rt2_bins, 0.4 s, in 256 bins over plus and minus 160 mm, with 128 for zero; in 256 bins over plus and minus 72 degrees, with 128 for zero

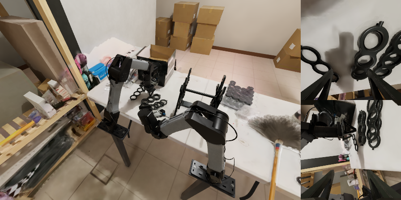R 154 155 124, 74 61 -28, -20 -20 -96, 78. L 369 246 54, -3 0 -100, -38 -93 1, 79. Camera -276 -107 706, 63 32 -71, 45 -89 0

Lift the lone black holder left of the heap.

0 128 128 128 128 128 128 40 130 169 130 126 127 142 34
